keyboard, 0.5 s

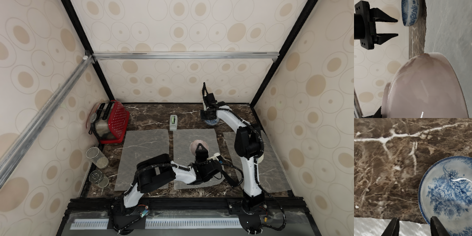R 196 785 650, -8 88 47, 99 3 10, 32. L 137 786 407, 2 25 97, 3 97 -25, 58. Camera 881, 0 77 63, 100 0 0

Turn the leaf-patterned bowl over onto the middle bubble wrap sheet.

R> d1 f1 x1 L> a1 f29 x40
